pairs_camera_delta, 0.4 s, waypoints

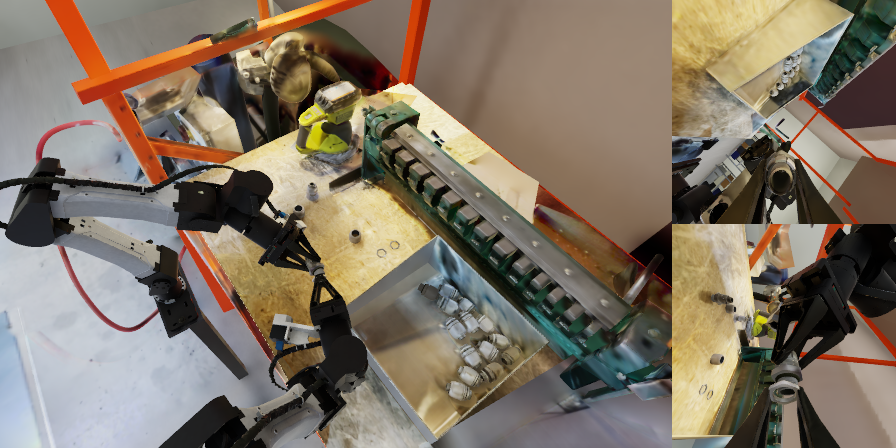R -28 114 732, -26 -80 54, -11 -53 -84, 25. L -49 76 752, 81 56 16, 58 -72 -39, 26. Camera 875, 1 -56 -83

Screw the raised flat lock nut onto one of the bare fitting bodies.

R: position x=+0 y=-1 z=+0 rotation rx=-8.8 ry=-26.3 rz=+18.1 grip=-25 | L: position x=-11 y=+12 z=+0 rotation rx=+0.6 ry=+2.6 rz=+5.1 grip=-26
